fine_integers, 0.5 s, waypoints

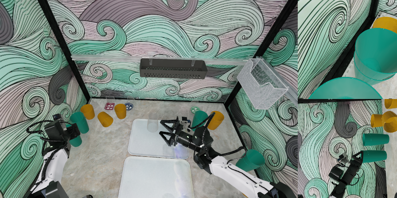R 322 -13 267, 47 88 -2, -2 -2 -100, 93. L 346 504 173, 73 41 -55, 49 -87 0, 81. Camera -46 39 852, 69 3 -72, 5 -100 1
32176,-1318,26695,-15583,3937,-3749,9260,34566,50391,17332,-24932,-6579,-13384,8074

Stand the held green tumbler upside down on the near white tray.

32177,-1319,26692,-15571,3920,-3753,9260,34499,50355,17812,-24826,-6547,-13528,4048
